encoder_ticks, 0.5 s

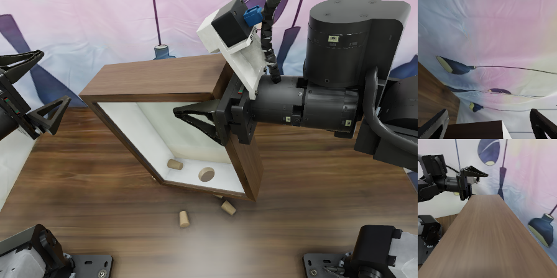R joints 55 57 52 -10 -13 -6, 172 21 325, 36 90 -25, 93 -36 5, 72. L joints 30 34 22 12 60 -90, 256 269 277, 86 -51 0, 1 1 100, 93. Camera -81 5 559, 60 -1 -80, -1 -100 1
2679,2694,2643,1932,1905,1977,72,2390,2436,2296,2185,2735,1020,93

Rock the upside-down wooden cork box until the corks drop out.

2618,2513,2261,2499,1856,2084,32,2390,2436,2296,2185,2735,1020,93
